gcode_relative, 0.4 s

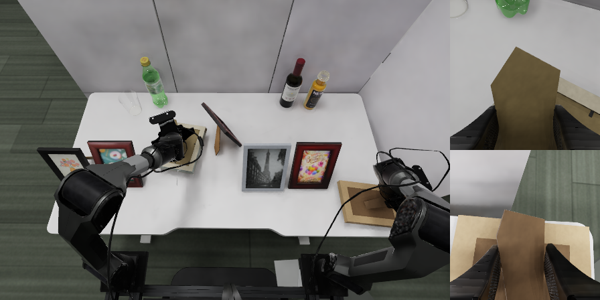R 218 -541 71, -9 -53 -85, -99 -5 14, 34. L 434 196 103, 64 20 -75, 36 -93 6, 43. Camera 3 -5 848, 44 2 -90, 3 -100 -1

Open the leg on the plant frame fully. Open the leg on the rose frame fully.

T1 G91 G1 X-7.1 Y1.3 Z20.5 A2.6 B6.7 C14.6 S0.0
T2 G91 G1 X-31.5 Y4.8 Z15.2 A-9.1 B3.6 C1.4 S0.0
